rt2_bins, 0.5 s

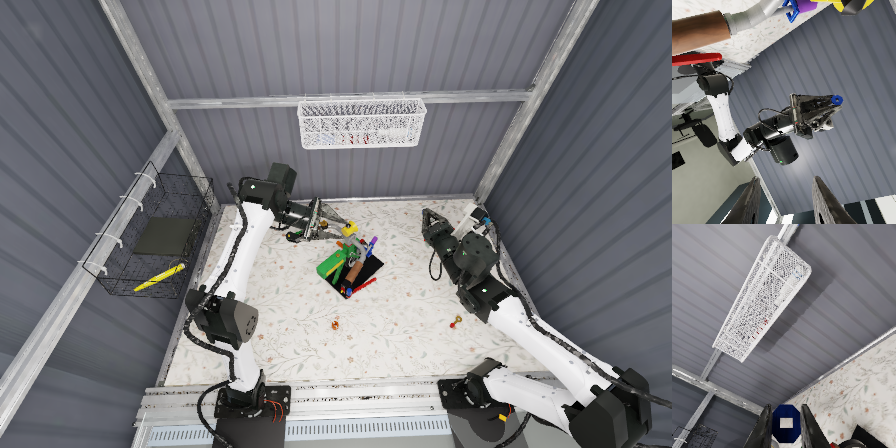R 360 -177 347, 98 19 2, 13 -57 -81, 21. L 307 54 361, -11 -92 -37, 85 -28 44, 37. Camera -118 74 898, 64 -1 -77, -3 -100 -1

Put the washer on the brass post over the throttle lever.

0 129 174 132 148 108 132 255 128 128 128 128 128 128 151
